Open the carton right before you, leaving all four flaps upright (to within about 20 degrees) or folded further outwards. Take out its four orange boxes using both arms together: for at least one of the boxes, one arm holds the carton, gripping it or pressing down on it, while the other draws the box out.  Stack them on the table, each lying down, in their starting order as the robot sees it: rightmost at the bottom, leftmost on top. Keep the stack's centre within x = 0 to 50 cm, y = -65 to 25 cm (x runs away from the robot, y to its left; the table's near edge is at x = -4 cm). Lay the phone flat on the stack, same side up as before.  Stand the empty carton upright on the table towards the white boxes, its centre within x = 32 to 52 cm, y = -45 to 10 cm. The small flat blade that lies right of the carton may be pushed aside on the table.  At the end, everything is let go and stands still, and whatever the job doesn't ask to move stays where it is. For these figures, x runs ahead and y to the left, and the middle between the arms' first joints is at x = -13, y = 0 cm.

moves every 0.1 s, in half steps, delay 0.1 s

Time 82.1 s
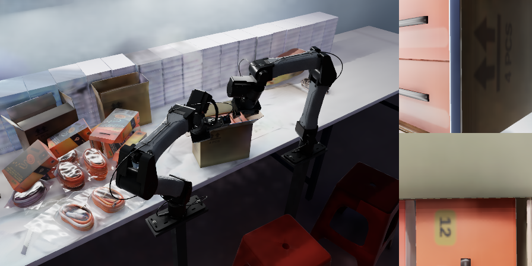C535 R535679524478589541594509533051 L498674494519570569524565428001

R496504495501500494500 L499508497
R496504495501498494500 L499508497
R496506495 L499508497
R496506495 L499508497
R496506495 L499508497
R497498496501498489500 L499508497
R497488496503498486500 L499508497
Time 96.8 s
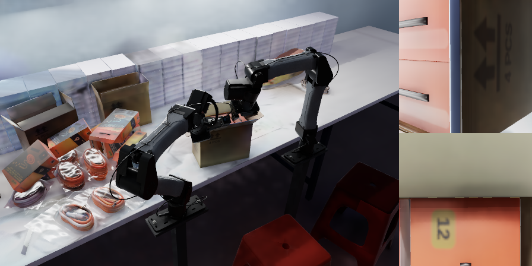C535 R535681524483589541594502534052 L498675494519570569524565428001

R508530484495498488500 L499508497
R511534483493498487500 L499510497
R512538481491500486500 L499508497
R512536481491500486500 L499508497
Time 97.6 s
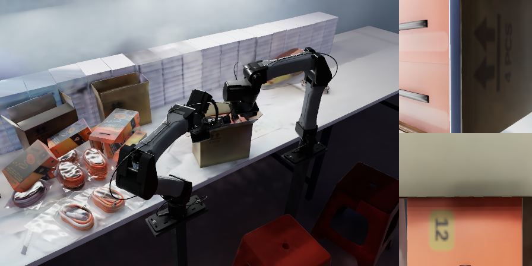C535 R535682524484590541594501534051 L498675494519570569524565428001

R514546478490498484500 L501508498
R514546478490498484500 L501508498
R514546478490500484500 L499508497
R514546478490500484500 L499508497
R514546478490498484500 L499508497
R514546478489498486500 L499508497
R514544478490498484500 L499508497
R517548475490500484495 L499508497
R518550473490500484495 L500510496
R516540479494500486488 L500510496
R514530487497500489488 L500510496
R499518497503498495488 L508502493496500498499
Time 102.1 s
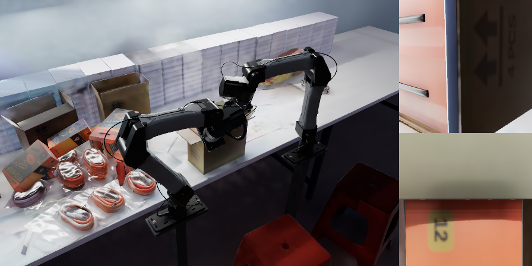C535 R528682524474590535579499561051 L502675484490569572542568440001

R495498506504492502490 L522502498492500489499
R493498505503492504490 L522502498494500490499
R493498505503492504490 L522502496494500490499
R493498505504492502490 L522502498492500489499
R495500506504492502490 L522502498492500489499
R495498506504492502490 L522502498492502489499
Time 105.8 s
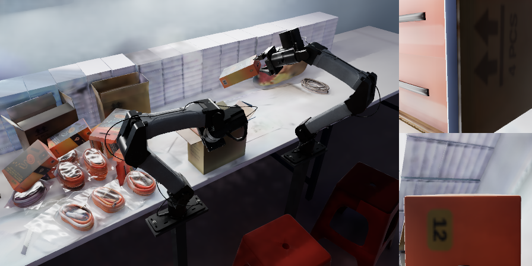C535 R554641572438544564548587487051 L502675484489569572541569441001

R572522587513558523490 L513510496492504498499
R583532579516546517490 L513510496492504498499
R588538570518534514490 L512510495492504498499
R593546568517530511490 L513510496492504498499
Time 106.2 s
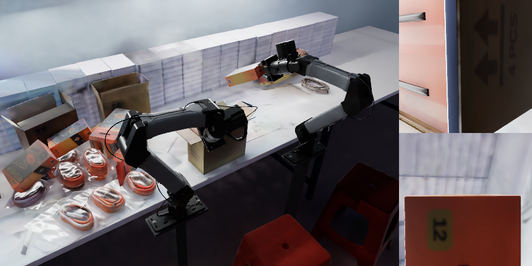C535 R565655590459542581539588474051 L502675484489569572541569441001

R585554566516524508490 L513510496492504498499
R582554567514520507490 L513510496492504498499
R581558569514520507490 L513510496492504498499
R581562569513520505490 L513508496493504496499
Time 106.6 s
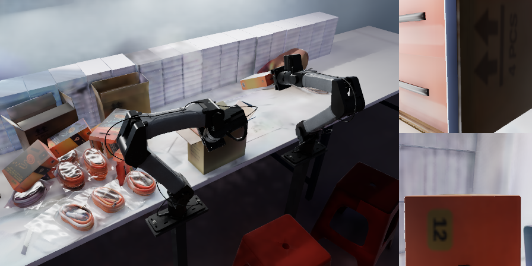C535 R583672604477540589531589467051 L502675484489569572541569441001

R580562571513520505490 L514510494492504498499
R566554559510516503490 L512510495492504498499
R554548548508514502490 L513508496492504498499
R531526532507508499490 L513510496492504498499
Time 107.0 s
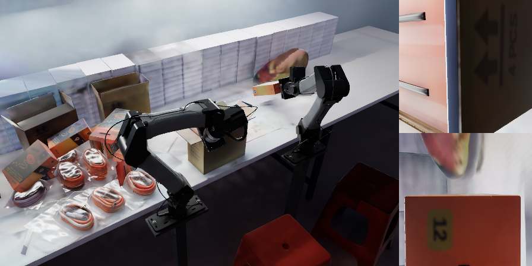C535 R598690615491542591524589461051 L502675484489569572541569441001

R518508525509504500490 L513510496493504496499
R507480517513500500490 L513510496492504498499
R503478511512498499490 L512510495492504498499
R499474506510498498490 L513510496492504498499
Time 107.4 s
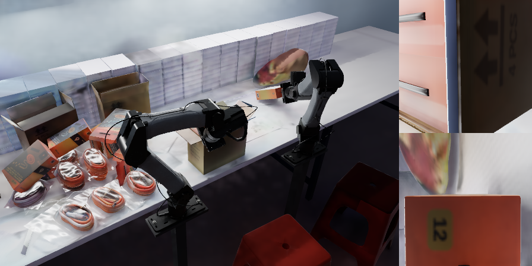C535 R601697618494542590523589460051 L502675484489569572541569441001

R497474505510498498490 L513510496492504498499
R500474504510498498490 L513510496492504498499
R497474505510498498490 L513510496492504498499
R497476505509498500490 L513510496492504498499
R500476504509500500490 L513508496493504496499
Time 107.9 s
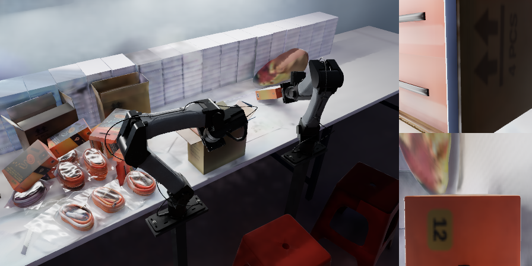C535 R601697618494542590524589460051 L502675484489569572541569441001

R500476504509500500490 L513510496492504498499
R500478504509500500490 L513510496492504498499
R500480504506500501490 L512510495492504498499
R499484502 L513508496492504498499
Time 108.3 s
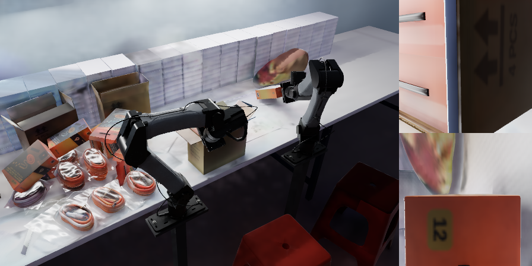C535 R601696619494541591524589462051 L502675484489569572541569441001

R499486502 L513510496492504498499
R499488502 L513510496493504496499
R499494502 L514510494491504495499
L512510495492504498499
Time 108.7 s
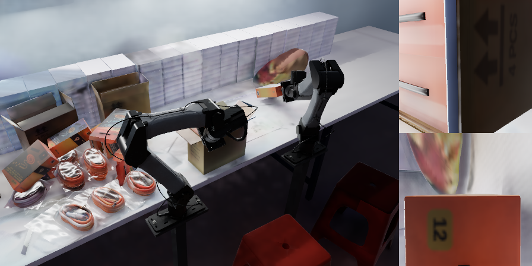C535 R601694619494539592524590463051 L502675484489569572541569441001

R501496503 L513510496492504498499
R501496503 L513510496492504498499
R501494503 L512510495492504498499
R501494503 L513510496492504498499
R499494502 L513510496493504496499
R498494504 L513510496492504498499
R498494504 L512510495492504498499
R498496504 L513510496492504498499
R498496504 L513510496492504498499
R490486515509496500490 L513510496492504498499
R480478526515492501490 L513510496492504498499
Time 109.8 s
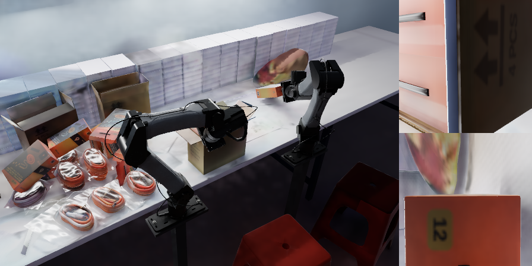C535 R601694619494539592524590463051 L502675484489569572541569441001

R484500523512494502490 L513510496492504498499
R492538512 L513510496493504496499
R496566498489498499490 L513510496492504498499
R497578487483498498490 L512510495492504498499
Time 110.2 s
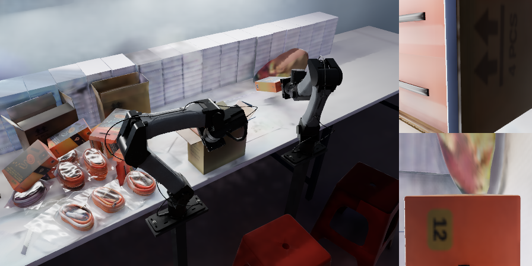C535 R601690623493529596523594474051 L502675484489569572541569441001

R498576481481498497505 L513510496492504498499
R498574478481498497500 L513510496493504496499
R490570477484498496514 L513510496492504498499
R482568475486498497506 L512510495492504498499
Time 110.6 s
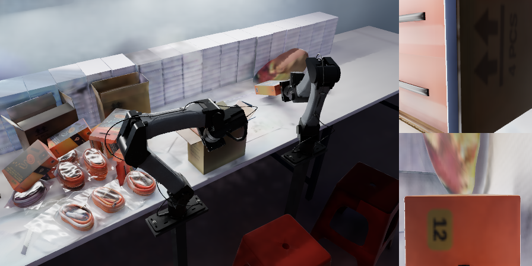C535 R601694623493531595523593472053 L502675484489569572541569441001

R489586474483500498510 L513510496492504498499
R490614472475498496505 L513510496493504496499
R496636469471500496509 L513510496492504498499
R497640467469500495506 L512510495492504498499
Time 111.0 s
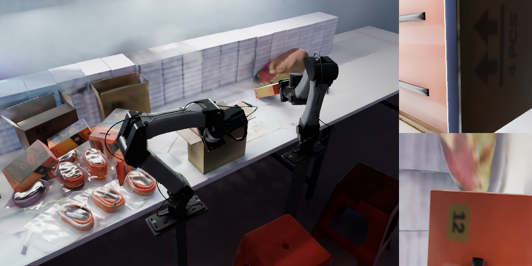C535 R599694625492525596523595477066 L502675484489569572541569441001

R497630462469498495506 L513510496492504498499
R498620456469498495500 L513510496492504498499
R511586436476496494506 L513510496493504496499
R526564419480496492505 L513510496493504496499
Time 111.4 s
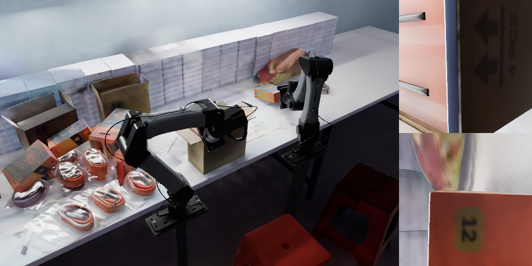C535 R600704624492529595523593473074 L502675484489569572541569441001

R527498422476490485508 L512510495492504498499
R522428439476486481506 L512510495492504498499
R487382446482472479506 L513510496493504496499
R461370457484464478500 L513510496493504496499
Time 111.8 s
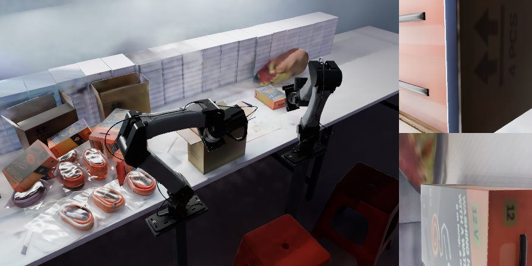C535 R604698614491542590527588462083 L502675484489569572541569441001

R422406437475450483500 L512510495492504498499
R395432425472440485500 L512510495492504498499
R372450420468434488500 L513510496493504496499
R370458421464432491500 L513508496493504496499
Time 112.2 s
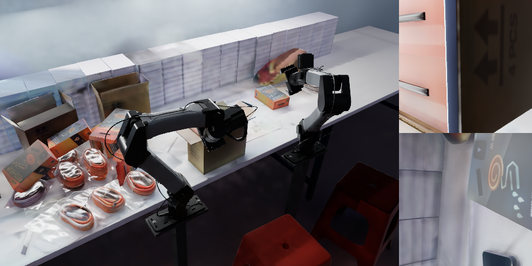C535 R593674603474552582542582461085 L502675484489569572541569441001

R371456422464434491500 L513510496492504498499
R375456424463434490500 L513510496492504498499
R379466421465436484500 L513510496492504498499
R382474419469438482500 L513510496492504498499
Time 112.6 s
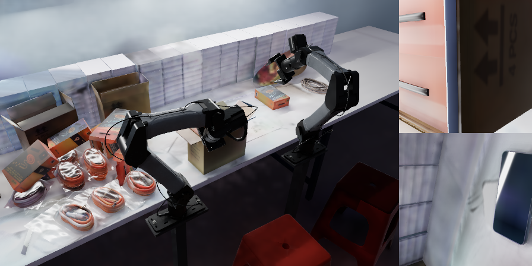C535 R573658589451563560556576467085 L502675484489569572541569441001

R389488411476440476500 L513510496492504498499
R395502407481440472500 L513508496493504496499
R401522399487442464500 L513510496493504496499
R407536398493444461500 L513510496492504498499
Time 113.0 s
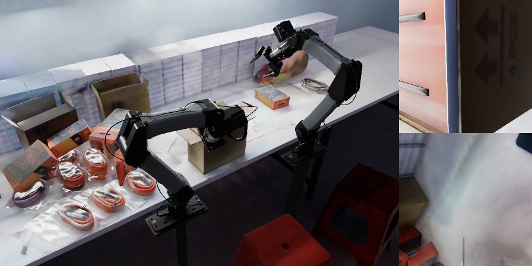C535 R553647571437570534569570485085 L502675484489569572541569441001

R414554388503446454500 L512510495492504498499
R417566383511446452500 L513508496493504496499
R419574377517444450500 L513510496493504496499
R421578378524444449500 L513510496492504498499
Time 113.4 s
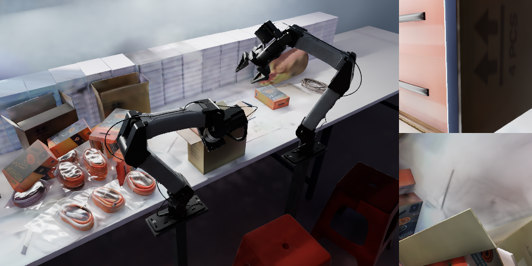C535 R538646547437576514578561516085 L502675484489569572541569441001

R422582376527444448500 L512510495492504498499
R422582376531444449500 L513510496492504498499
R438612407528458451500 L513510496492504498499
R454640436527472453500 L513510496492504498499
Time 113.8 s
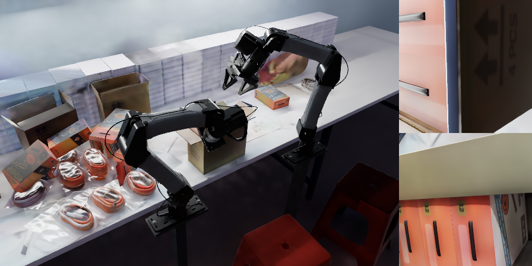C535 R524651523447585503575545548085 L502675484489569572541569441001

R476644472523488460500 L513510496492504498499
R492644489519494463500 L513508496493504496499
R503626504516498465500 L513510496493504496499
R509608505515500467500 L513510496492504498499
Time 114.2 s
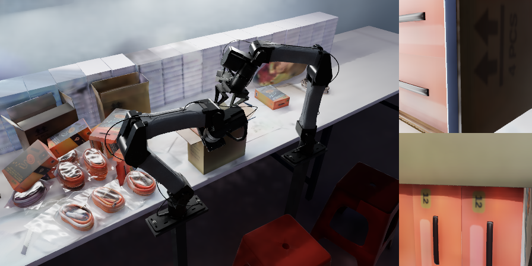C535 R518662516453588504574537556085 L502675484489569572541569441001

R512592504513498471500 L512510495492504498499
R514586503511498470500 L513510496493504496499
R516582504510498472500 L513510496492504498499
R516580504510498472500 L512510495492504498499
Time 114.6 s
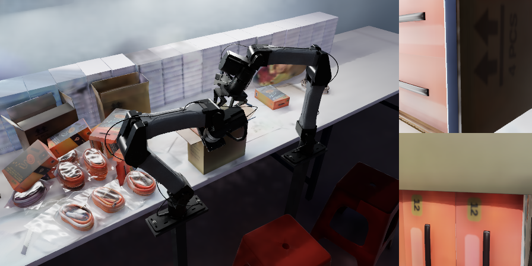C535 R517665516454589506574535557085 L502675484489569572541569441001

R516580504510498472500 L513510496493504496499
R516578504510498472500 L513508496493504496499
R514564503508498475500 L512510495492504498499
R512538502506498485500 L513510496492504498499
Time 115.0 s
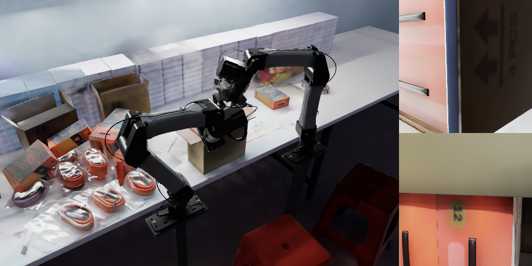C535 R518672517461592508577528557085 L502675484489569572541569441001

R508514502504498493500 L513510496492504498499
R504504500 L513510496492504498499
R503502499 L513510496493504496499
L513510496493504496499
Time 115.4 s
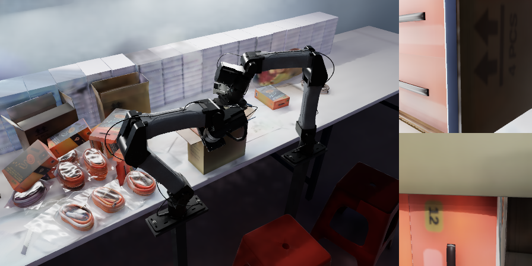C535 R519675517465593510578523558085 L502675484489569572541569441001

L513510496492504498499
L513510496492504498499
L513510496493504496499
L513510496493504496499
L512510495492504498499
L512510495492504498499
R497514492 L513510496492504498499
R495528484499500497500 L513510496493504496499
R496538487 L513508496493504496499
R497538494 L513510496492504498499
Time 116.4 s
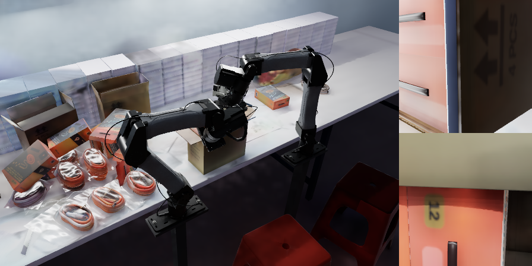C535 R519677515466594509577522560085 L502675484489569572541569441001

R503538499499506497500 L513510496492504498499
R506538501498504495500 L513508496493504496499
R514542503499504488500 L513508496493504496499
R526554507500504482500 L513510496492504498499
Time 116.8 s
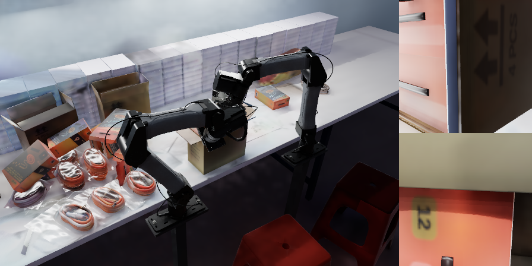C535 R519682515467594509577521560085 L502675484489569572541569441001

R544556520502506479500 L512510495492504498499
R558558532506508476500 L513510496493504496499
R556556531506506476500 L513508496493504496499
R558548532507506474486 L513510496492504498499
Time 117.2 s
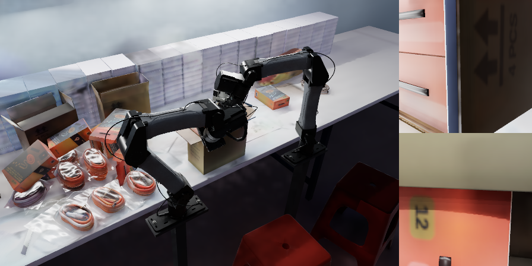C535 R520682515465593509577523560086 L502675484489569572541569441001

R555544533508504472486 L512510495492504498499
R555544533507504474481 L513508496493504496499
R549544532506502476487 L513510496493504496499
R537540524507502479483 L513510496493504496499
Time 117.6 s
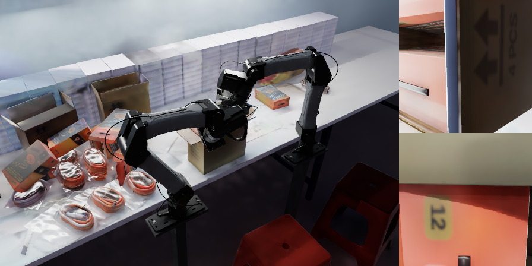C535 R523681518467594511578521559064 L502675484489569572541569441001

R524536515505500482489 L512510495492504498499
R510526503502500488483 L512510495492504498499
R498518495498498495487 L513510496493504496499
R499518497498498495489 L513508496493504496499
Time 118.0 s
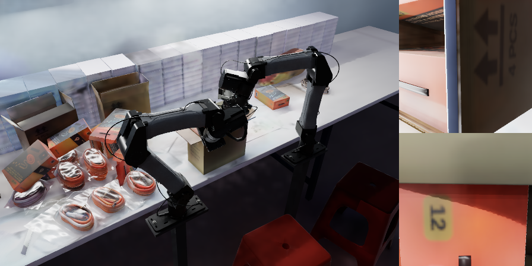C535 R525682519469594512579519559051 L502675484489569572541569441001

R502518501497500492489 L513510496492504498499
R502520501497500492489 L513510496491504495499
R503518499497500492490 L513508496491504495499
R503518499497500492490 L513510496493504496499
R502518501497500492490 L513510496493504496499
R502518501499500493490 L512510495490504497499
R502518501499500493490 L512510495490504497499
R497478501496500503490 L508502497496502500499
R491436500495500513490 L504492502501502503499
R501400507493500519490 L504492502
R508368515489500526490 L504494502
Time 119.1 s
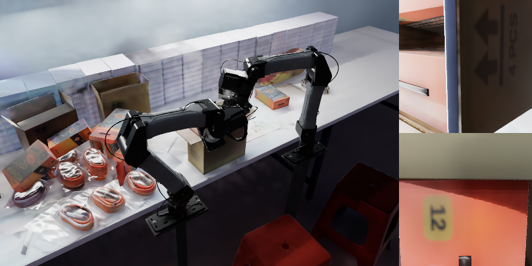C535 R526680519472595512579516559051 L502675484489568572541569441001

R514350516485498533490 L504494502
R519340515482496538490 L503494504
R525332513480496544490 L504494505
R528330512481494546490 L504494505
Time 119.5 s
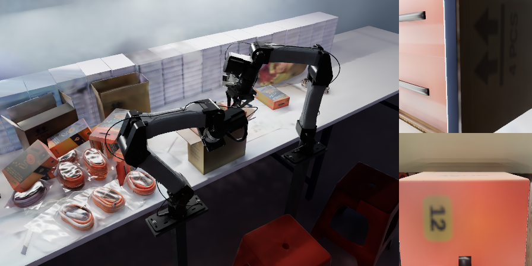C535 R530665522469595508578521558051 L501675484488568572540570441001

R537336512476492551490 L504494505
R541342512472490553490 L504494505
R552348513469490560490 L505494503
R558348510466488566490 L505494503
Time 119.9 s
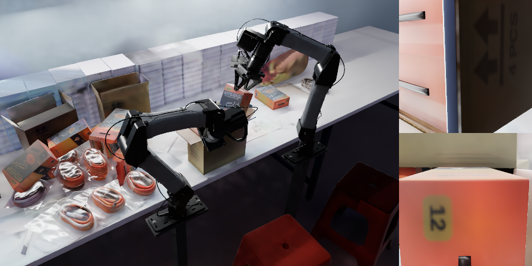C535 R535647527456590497575539554051 L501675484488568572540570440001

R577370508465500572490 L505494503
R591390502465508576490 L504494502
R599422504469528572490 L504494502
R593448508470542566490 L503494504
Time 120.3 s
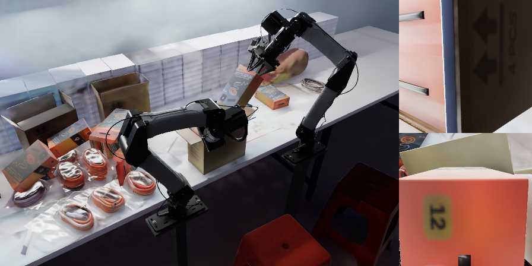C535 R548634536432573493567565537051 L501675484488569571540569440001

R550468546480558555490 L503494504
R519482582489572544490 L501496503
R493486600491572538490 L499496502
R491496608491578534490 L499496502
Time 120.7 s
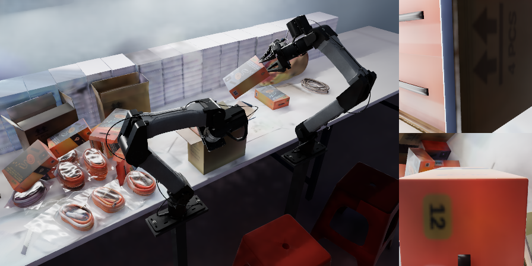C535 R555633549418555518557581513051 L502675484488569571540569440001

R508502615493580530490 L499496502
R525502621499582529490 L499496502
R542506614502574526490 L499496502
R554508609507568526490 L499496502
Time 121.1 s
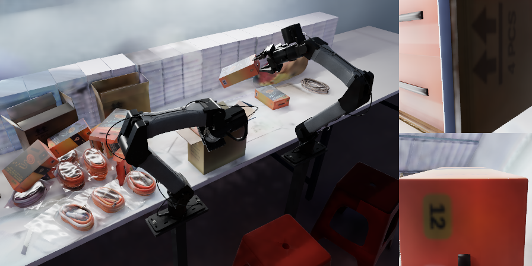C535 R553640570427548548551586490051 L502675484488569571539569439002

R569516601509558522490 L500496500
R577520591512548520490
R589530584514540516490
R595536583516534513490
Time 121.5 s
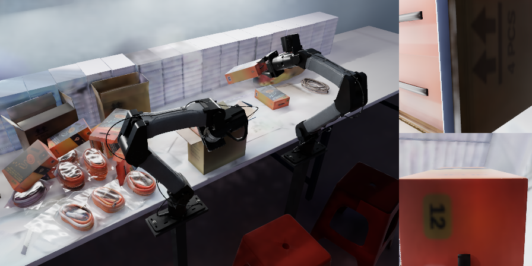C535 R563652589444546569542587475051 L502675484488569571539569439002

R600538581517532511490
R595538578515526510490
R594544580513524509490
R594548580513524509490
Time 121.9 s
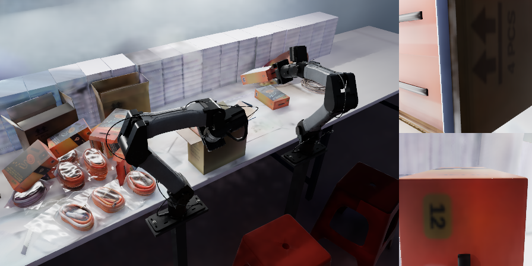C535 R582666605462544582533589467051 L502675484488569571539569439002

R580542566512520506490
R565536554509518505490
R540518536507510504490
R528502528510506503490
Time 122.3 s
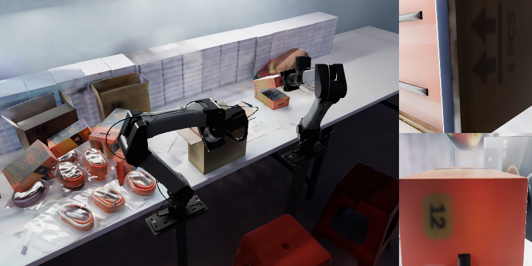C535 R596682616475546585527588460051 L502675484488569571539569439002

R517478520514502503490
R511472513514500503490
R508468506512500502490
R506468505512500502490
